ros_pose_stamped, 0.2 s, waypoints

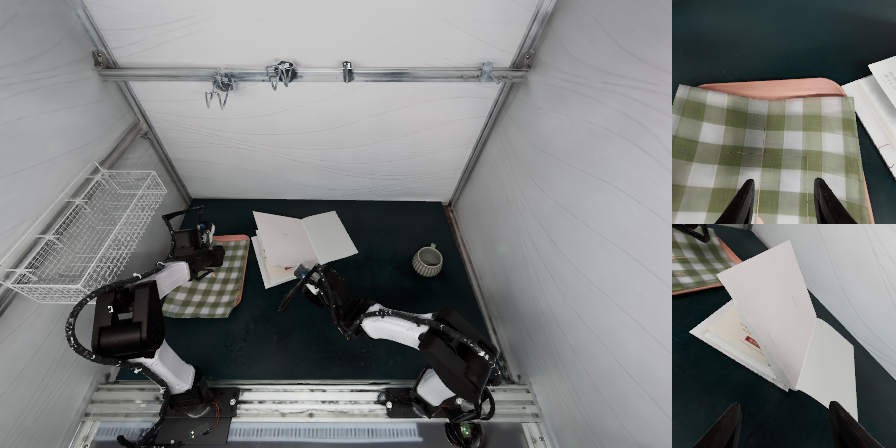R 315 5 151, 77 48 -41, 63 -64 44, 62. L 440 357 84, 69 0 -73, 0 -100 0, 44. Camera -106 -63 915, 63 0 -78, 0 -100 0
right_pose: {position: {x: 0.3149, y: 0.0053, z: 0.1509}, orientation: {x: -0.724, y: -0.425, z: -0.543, w: 0.015}}
right_gripper: {position: 0.0623}
left_pose: {position: {x: 0.4404, y: 0.3573, z: 0.0844}, orientation: {x: -0.929, y: -0.001, z: -0.370, w: 0.001}}
left_gripper: {position: 0.0435}

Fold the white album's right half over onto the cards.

right_pose: {position: {x: 0.3249, y: 0.0053, z: 0.1209}, orientation: {x: -0.777, y: -0.383, z: -0.496, w: 0.057}}
right_gripper: {position: 0.0190}
left_pose: {position: {x: 0.4401, y: 0.3573, z: 0.0839}, orientation: {x: -0.928, y: -0.007, z: -0.371, w: 0.002}}
left_gripper: {position: 0.0437}
